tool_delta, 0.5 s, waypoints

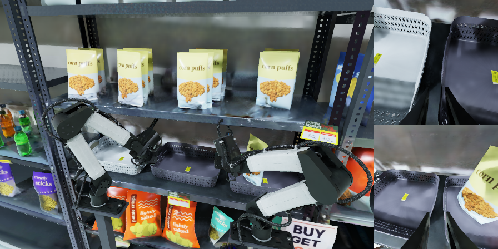R 165 525 826, 8 44 90, 100 3 -10, 30. L -178 608 948, 9 71 69, 99 -3 -11, 30. Camera 675, 0 40 91, 100 0 0

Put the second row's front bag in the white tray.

R474516501492490485501 L537502453500526503499
